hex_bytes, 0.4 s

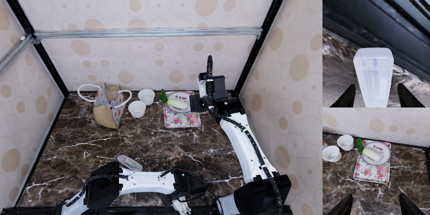R 162 579 532, -12 66 74, 98 -1 18, 71. L 40 860 224, -8 99 12, -83 0 -55, 63. Camera 882, 0 76 65, 100 0 0

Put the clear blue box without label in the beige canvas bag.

8008008008008008003D77FF8078088008007FF592
